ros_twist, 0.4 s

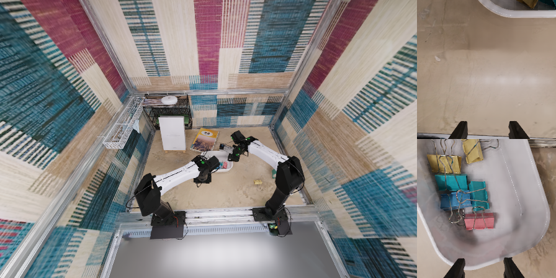R 335 -98 128, 16 34 -93, 93 -37 3, 33. L 185 94 119, 12 5 -99, -2 -100 -5, 36. Camera -111 51 901, 63 -1 -78, -4 -100 -2

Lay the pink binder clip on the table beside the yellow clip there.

right_twist: {linear: {x: 0.002, y: -0.001, z: -0.004}, angular: {x: 0.01, y: 0.00, z: -0.03}}
right_gripper: {position: 0.034}
left_twist: {linear: {x: -0.002, y: 0.002, z: 0.000}, angular: {x: 0.01, y: 0.00, z: 0.00}}
left_gripper: {position: 0.036}
